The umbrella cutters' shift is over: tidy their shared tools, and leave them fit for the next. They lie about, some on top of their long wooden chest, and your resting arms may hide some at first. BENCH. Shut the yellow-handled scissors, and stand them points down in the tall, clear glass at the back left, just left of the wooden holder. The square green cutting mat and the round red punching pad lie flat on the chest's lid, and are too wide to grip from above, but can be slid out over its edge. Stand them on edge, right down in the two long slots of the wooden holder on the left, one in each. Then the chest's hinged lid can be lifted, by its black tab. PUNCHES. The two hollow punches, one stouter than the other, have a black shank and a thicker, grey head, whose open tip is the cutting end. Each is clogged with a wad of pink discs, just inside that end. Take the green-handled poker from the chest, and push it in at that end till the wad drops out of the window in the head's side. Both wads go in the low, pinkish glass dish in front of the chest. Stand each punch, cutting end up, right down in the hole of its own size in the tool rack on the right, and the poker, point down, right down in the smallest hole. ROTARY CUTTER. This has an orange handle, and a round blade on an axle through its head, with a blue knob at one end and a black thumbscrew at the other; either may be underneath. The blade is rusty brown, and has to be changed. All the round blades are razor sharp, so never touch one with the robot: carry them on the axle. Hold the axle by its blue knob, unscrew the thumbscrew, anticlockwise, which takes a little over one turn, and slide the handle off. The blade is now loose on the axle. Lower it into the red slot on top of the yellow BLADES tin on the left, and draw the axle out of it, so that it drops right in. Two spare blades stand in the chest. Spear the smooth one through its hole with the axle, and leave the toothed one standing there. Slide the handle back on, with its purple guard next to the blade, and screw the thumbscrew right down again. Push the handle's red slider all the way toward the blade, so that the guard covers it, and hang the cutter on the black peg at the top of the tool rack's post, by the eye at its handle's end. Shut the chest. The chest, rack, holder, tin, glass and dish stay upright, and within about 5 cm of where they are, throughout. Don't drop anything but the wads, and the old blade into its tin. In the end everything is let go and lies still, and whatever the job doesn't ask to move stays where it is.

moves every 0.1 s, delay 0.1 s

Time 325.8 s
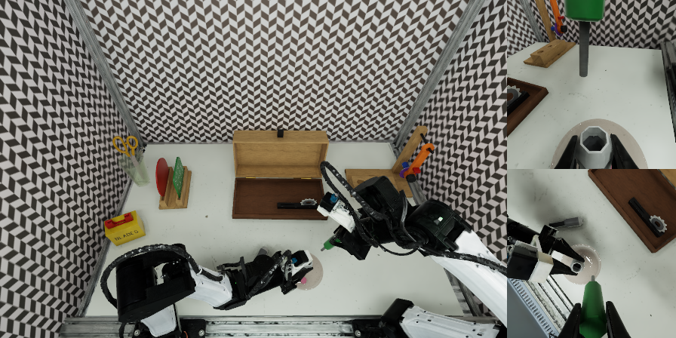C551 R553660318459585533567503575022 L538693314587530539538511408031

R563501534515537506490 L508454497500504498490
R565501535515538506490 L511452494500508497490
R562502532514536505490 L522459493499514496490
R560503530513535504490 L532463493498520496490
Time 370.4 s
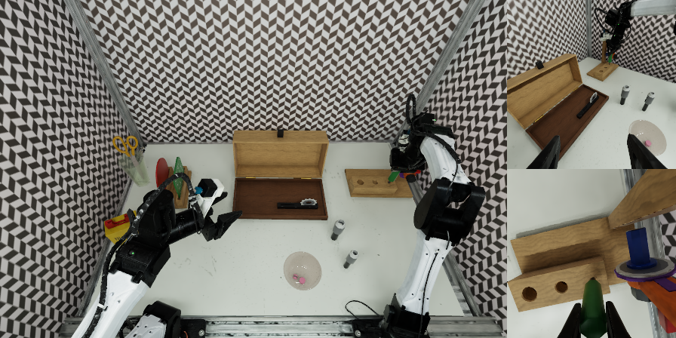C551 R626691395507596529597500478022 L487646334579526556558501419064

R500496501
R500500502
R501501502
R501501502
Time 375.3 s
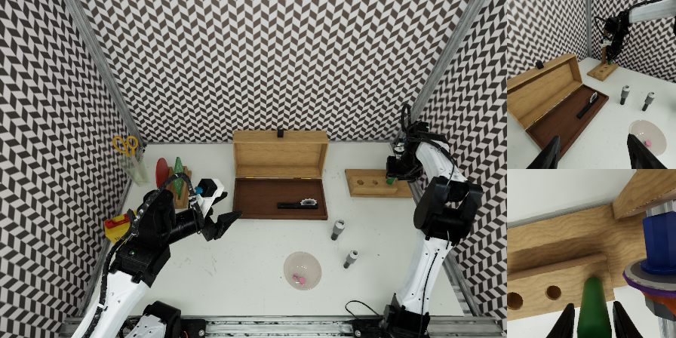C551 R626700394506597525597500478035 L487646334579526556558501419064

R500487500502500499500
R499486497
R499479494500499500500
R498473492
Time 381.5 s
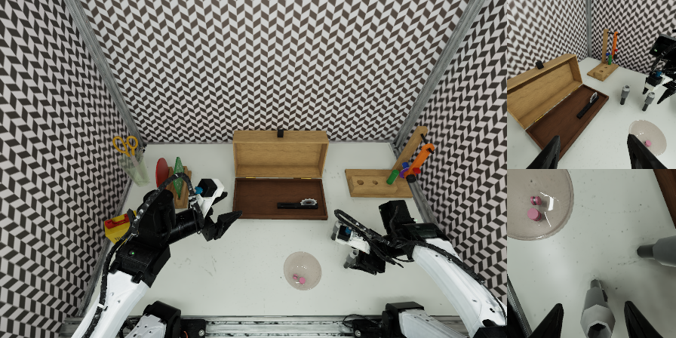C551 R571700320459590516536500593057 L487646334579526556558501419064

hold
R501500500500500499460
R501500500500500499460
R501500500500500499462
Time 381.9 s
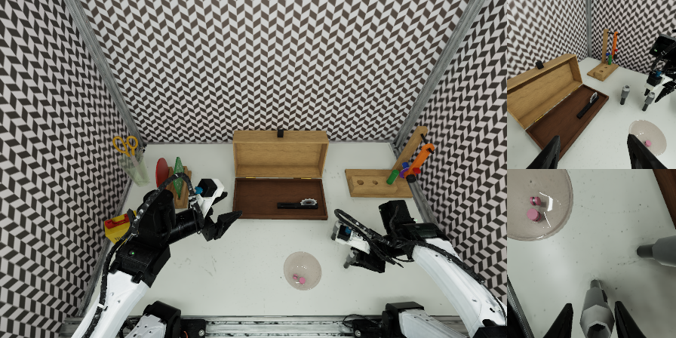C551 R571700320459590516536500593033 L487646334579526556558501419064

R501500500500500499473
R501500500500500499473
R501500500500500499473
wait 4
R501498497498500499490
R502496493496500499490
R503488495497501499490
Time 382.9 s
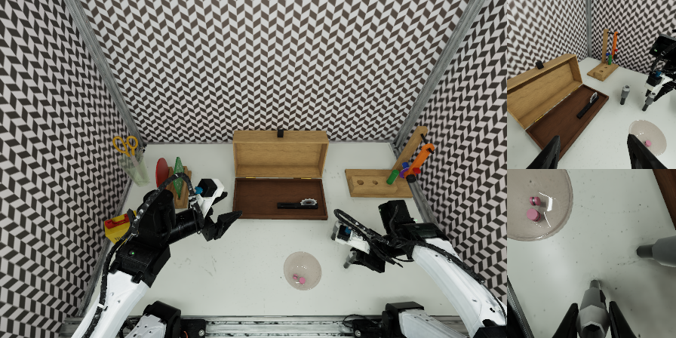C551 R571700320460590516536500593028 L487646334579526556558501419064

R503481497497501499490
R506473508498504500490
R509470518499507500490
R518473529496513499490
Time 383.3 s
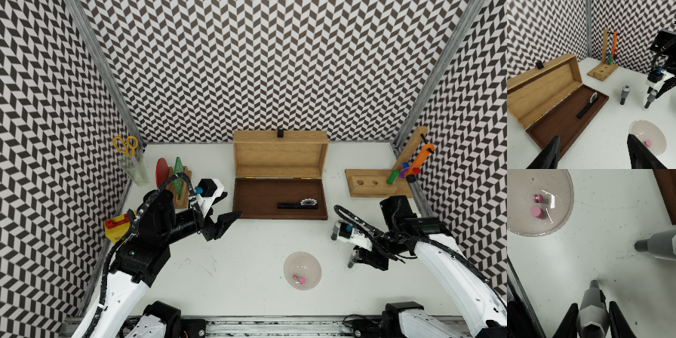C551 R573694322463592514538501592028 L487646334579526556558501419064

R524478536494517498490
R531482543491521497490
R533485547489522496490
R535486550489523496490
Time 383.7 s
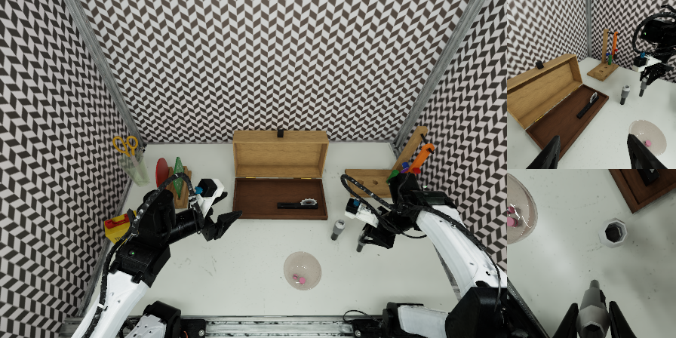C551 R582689336471595513555506583028 L487646334579526556558501419064

R535486551489523497490
R534485552492521498490
R533485554494518500490
R531484556500514502490
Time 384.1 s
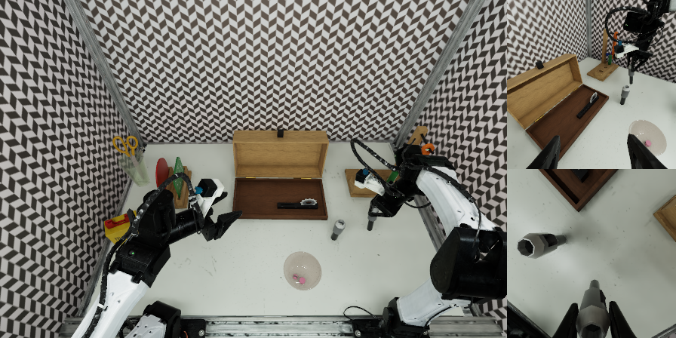C551 R592686353477597510570509571028 L487646334579526556558501419064

R531484558504511504490
R531485556508507506490
R531485556511504508490
R528487552513502509490
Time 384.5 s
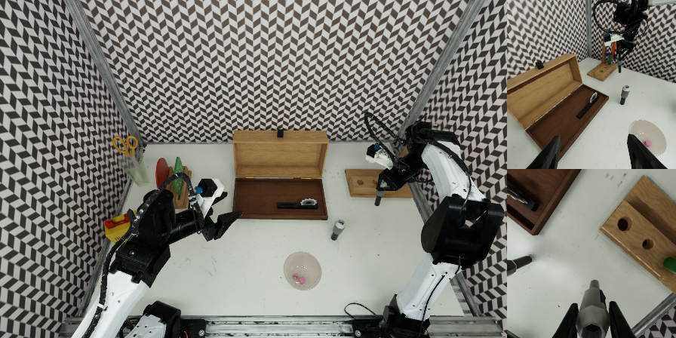C551 R603682374479596518578505563028 L487646334579526556558501419064

R525487550514501509490
R518491544513500507490
R512493542512499506490
R502499531509498506490
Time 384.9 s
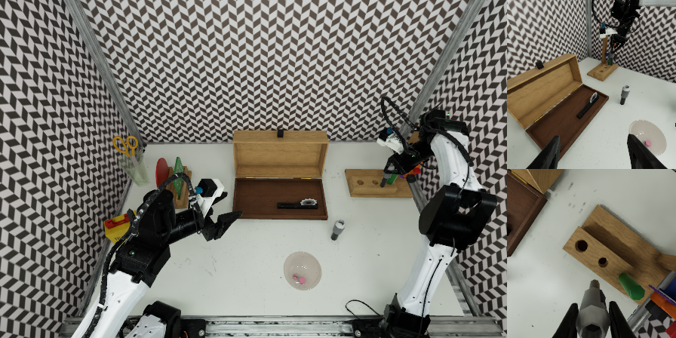C551 R613680389477593529580501560028 L487646334579526556558501419064

R496503524507497505490
R494506514505497505490
R494506511504498505490
R494506508503498505490
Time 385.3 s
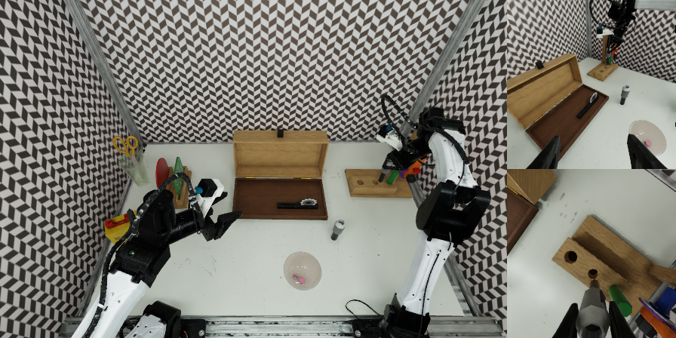C551 R614682394476592532580500560028 L487646334579526556558501419064

R494507505502498505490
R494505504502498505490
R494503504502498505490
R494501505503498505490
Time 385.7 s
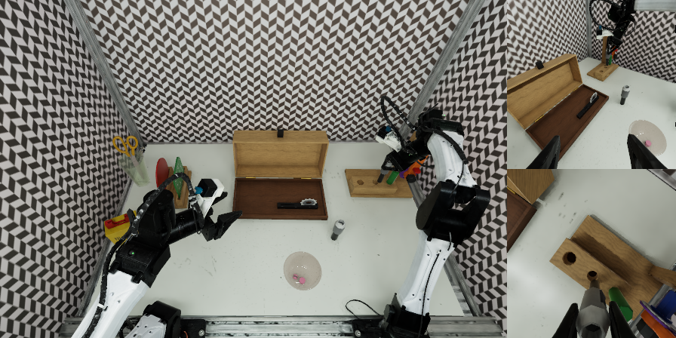C551 R613683394476592532580500560028 L487646334579526556558501419064

R494500505503498504490
R494500505503498504490
R495499504502498504490
R497498503502499503490
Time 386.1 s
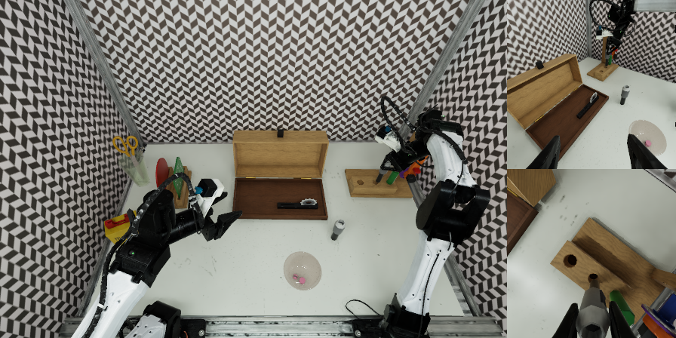C551 R613684395474591533580501561028 L487646334579526556558501419064

R498499501
hold
hold
hold
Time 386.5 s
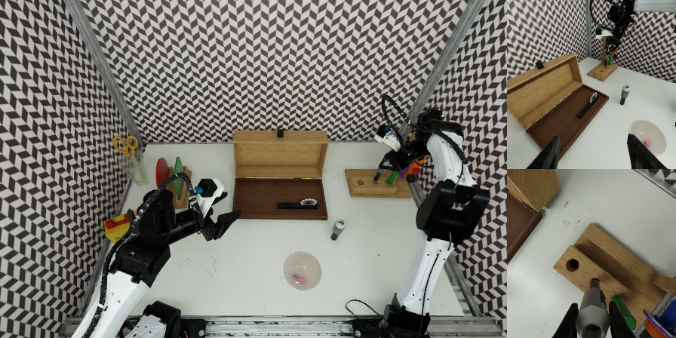C551 R612683396471589534579502561028 L487646334579526556558501419064

hold
hold
hold
hold
hold
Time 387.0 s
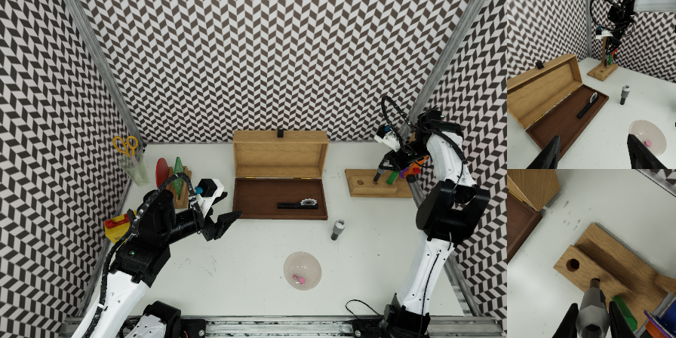C551 R611684396471589534579502562028 L487646334579526556558501419064

hold
R502499500
R502500501
R504501501
R504502501
R504503500
R505503500
R505504500
R505503500
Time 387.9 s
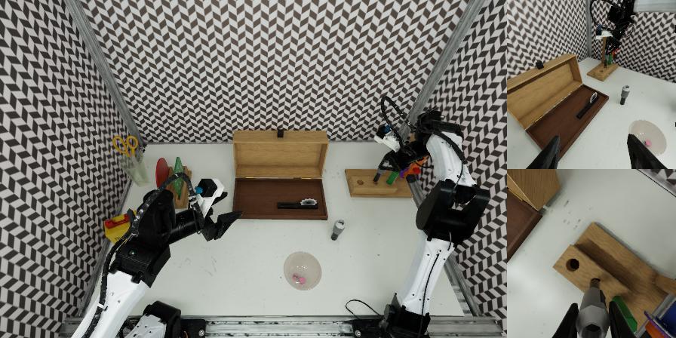C551 R612684396471589534578502562028 L487646334579526556558501419064

R504503500
R504503500
R503502500
R503502500
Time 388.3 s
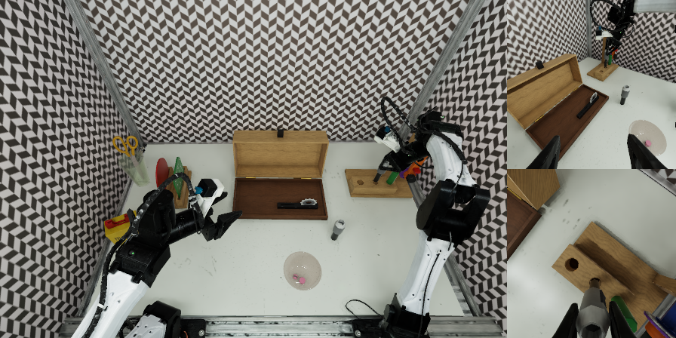C551 R612685396471589534578502562028 L487646334579526556558501419064

R503501500
R502501500
hold
hold
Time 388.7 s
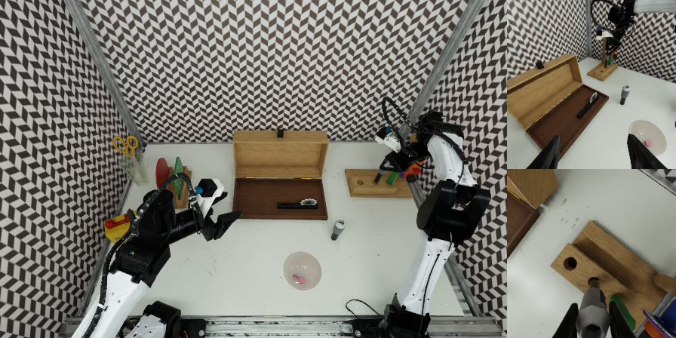C551 R613685396471589534579502562028 L487646334579526556558501419064

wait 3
R499501501
R497501501
R496502501
R496503501
R496503501
R497503501
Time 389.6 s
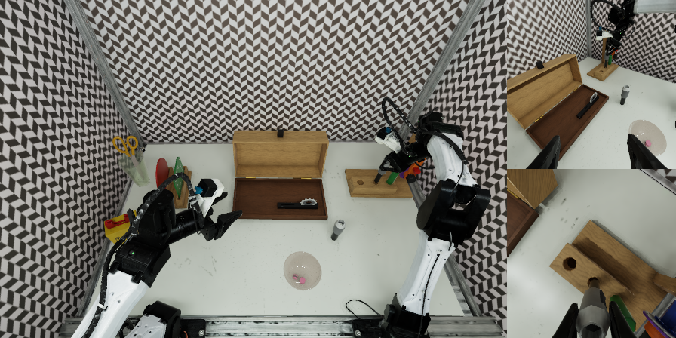C551 R613685396471589534579502562028 L487646334579526556558501419064

R498503501
R497504501
R498503502501500499490
R498504501
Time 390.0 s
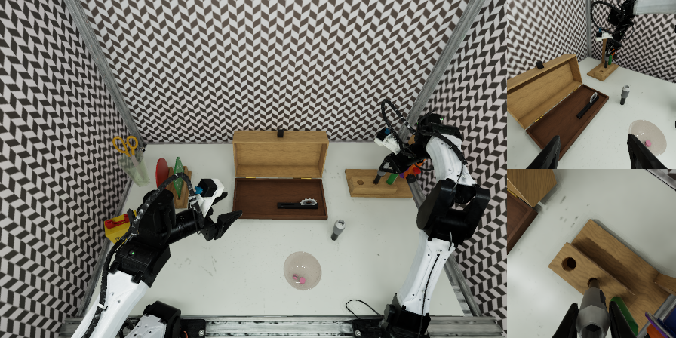C551 R613687396471590534579502562028 L487646334579526556558501419064

R498504501
R498502500501500499490
R498497500
R498495500
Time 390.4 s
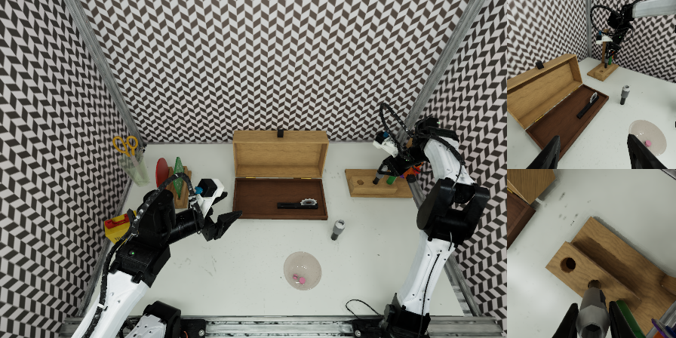C551 R612691395470590533579503562028 L487646334579526556558501419064

R498493500
R498492500
R498491500
R498491500
R498492500
R498492500
R498492500
R498493500
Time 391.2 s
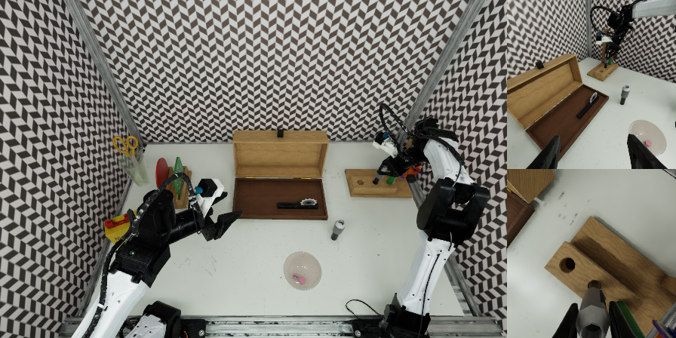C551 R612691395471590533579503562028 L487646334579526556558501419064

R499495500
hold
hold
hold
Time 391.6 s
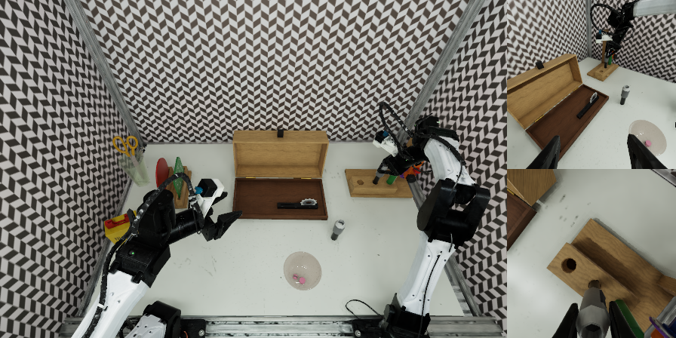C551 R612689395471589534579501562028 L487646334579526556558501419064

hold
R501502502
R501504504501500499490
R501508503
R501513502500500500490
R500512501
R500509501
R500506501
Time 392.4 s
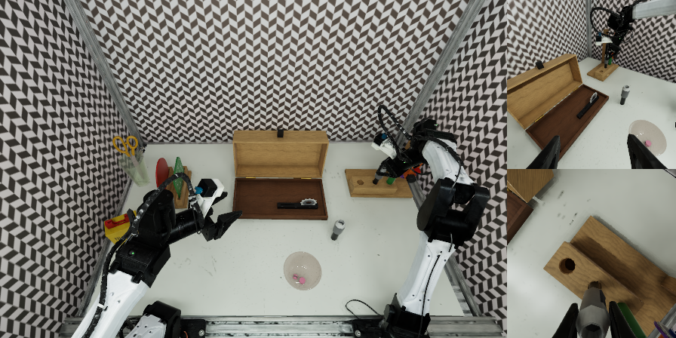C551 R612692395472590534579502562028 L487646334579526556558501419064

R500502501
hold
hold
hold
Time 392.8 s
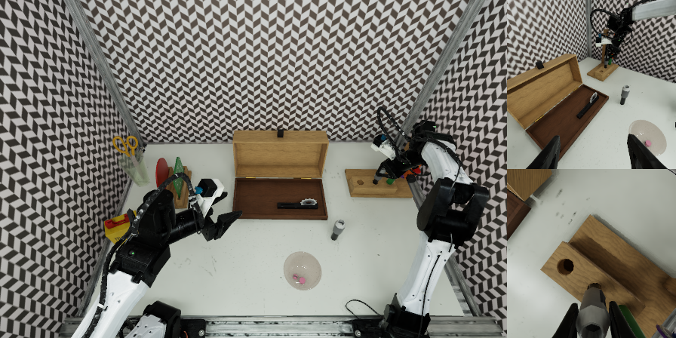C551 R612694395472590534579501562028 L487646334579526556558501419064

hold
R500499500499500500519
R500500500499500500519
R500499500499500500517
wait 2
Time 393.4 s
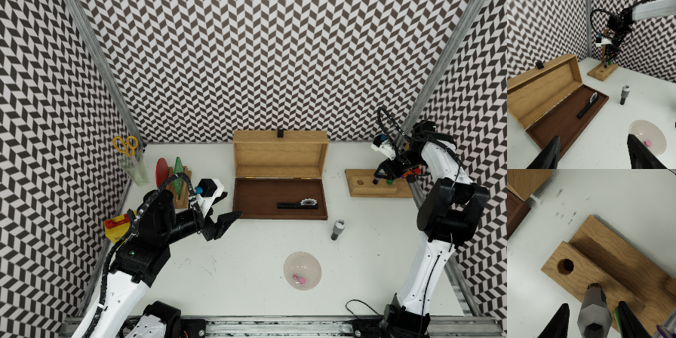C551 R612693395472590534579502562045 L487646334579526556558501419064

hold
R499502499
R499504497
R500503495497500501500
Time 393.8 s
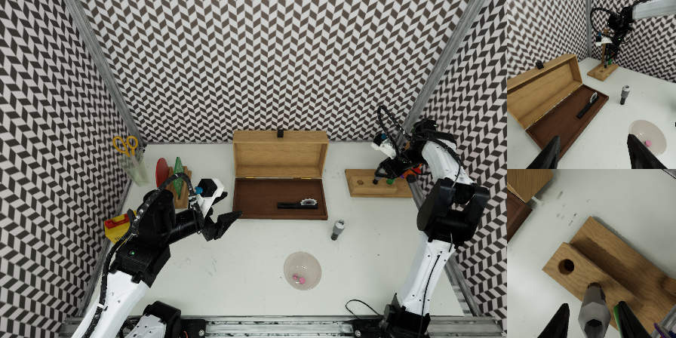C551 R612692396472590534579501562045 L487646334579526556558501419064

R501501493497500501500
R502495490497500501500
R504489490497499501500
R508477490500498500500
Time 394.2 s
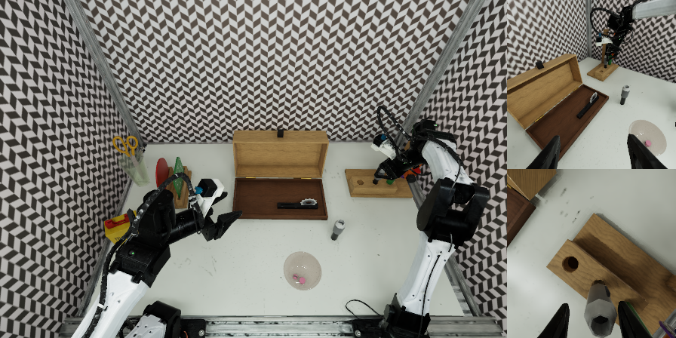C551 R611692394471590531579504562045 L487646334579526556558501419064

R510469489503497499500
R508470481504494499500
R504469473505491499500
R487474462506486499500
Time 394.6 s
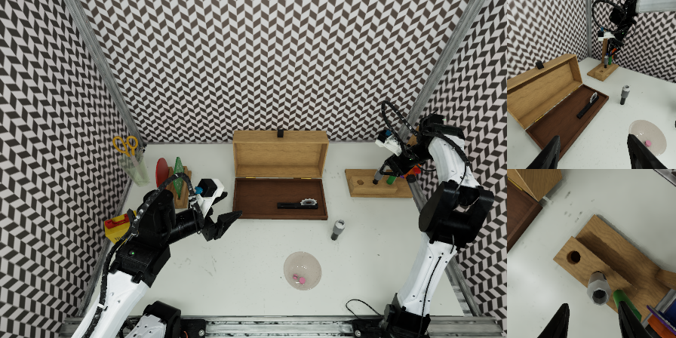C551 R613684392472590533577500564045 L487646334579526556558501419064

R472483453504482500500
R460494448503480501500
R455499452503479501500
R450505454503480501500
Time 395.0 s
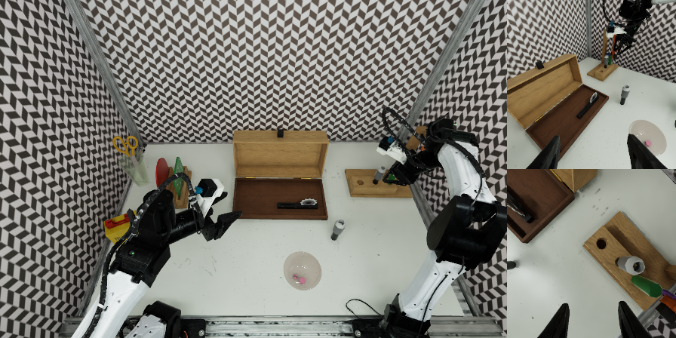C551 R604677374467589531565498576045 L487646334579526556558501419064

R450507458503483500500
R451512460502488500500
R451516462501491500500
R452521462499494500500
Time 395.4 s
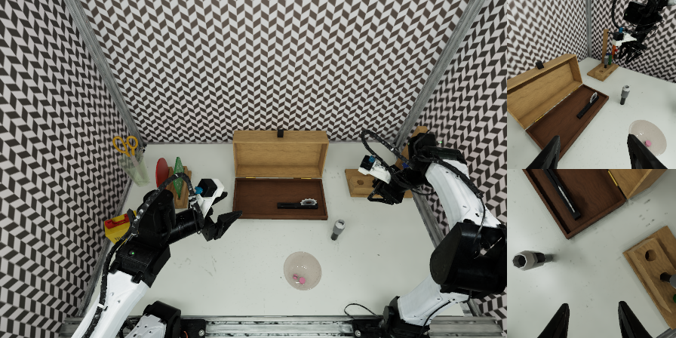C551 R586679359463589526551497586045 L487646334579526556558501419064

R455524463497496500500
R463523469497497499500
R470521474497498499500
R481516484
